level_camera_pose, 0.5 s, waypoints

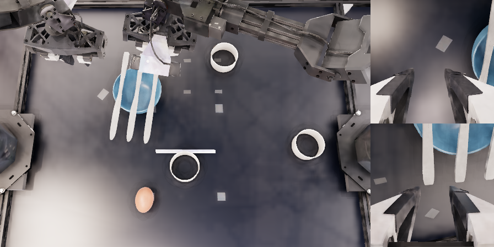R -75 702 375, -16 99 1, -98 -16 10, 29. L -242 673 339, 0 100 0, 99 0 -10, 30. Camera 810, -1 96 28, 100 1 0
R481676344484599501402484510029 L440668335500600500599500490030

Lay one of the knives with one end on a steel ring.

R481687344483599502402483510030 L440668335499600499600501490030
